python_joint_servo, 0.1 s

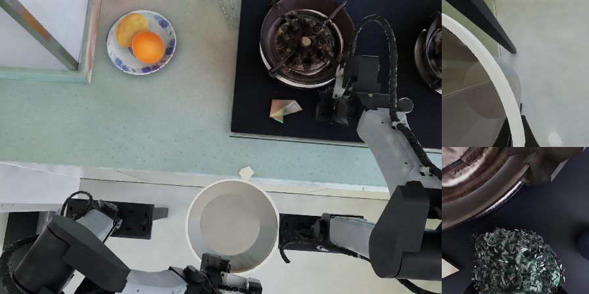R joints 0 87 47 -33 2 5, 302 -263 35, 29 -3 -96, -9 -100 1, 52. L joints -118 100 38 -10 -16 -18, -104 -34 -38, 10 -39 -91, -98 10 -15, 12. Camera 49 -9 816, 18 1 -98, 7 -100 0
right.servo_j([0.007, 1.521, 0.815, -0.573, 0.036, 0.088])
right.gripper.move(0.052)
left.servo_j([-2.058, 1.749, 0.665, -0.170, -0.279, -0.314])
left.gripper.move(0.012)

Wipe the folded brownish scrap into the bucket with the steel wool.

right.servo_j([0.011, 1.527, 0.815, -0.577, 0.033, 0.083])
right.gripper.move(0.049)
left.gripper.move(0.000)
